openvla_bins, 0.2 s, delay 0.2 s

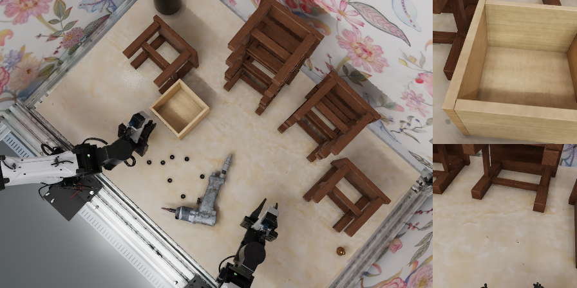R 156 181 1030, 45 -78 44, 88 47 -8, 33. L -204 -59 1087, 57 -58 58, 77 63 -13, 14. Camera 1146, 0 -13 -99

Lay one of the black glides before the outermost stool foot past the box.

107 122 131 124 124 114 90 118 115 129 130 129 123 23
